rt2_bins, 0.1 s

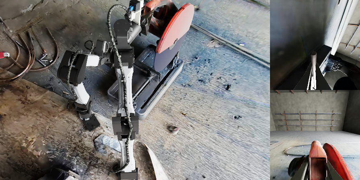R 379 194 547, 93 31 19, 31 -95 1, 32. L 341 389 77, 78 9 -62, 59 21 78, 10. Camera -89 -385 1169, 29 42 -86, 82 -57 0

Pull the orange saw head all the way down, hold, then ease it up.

0 128 127 130 128 127 128 101 128 128 128 128 128 128 255
